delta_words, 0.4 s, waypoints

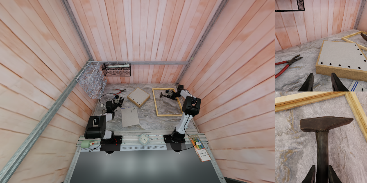R 403 814 587, -44 81 39, 39 -21 90, 20. L -164 720 486, 51 13 85, 86 -1 -51, 29. Camera 878, 1 77 63, 100 -1 0

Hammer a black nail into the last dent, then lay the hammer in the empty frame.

R left 13 down 29 near 19 tipnear 14 cw 1 tipleft 9 close 20 L tipaway 0 open 1
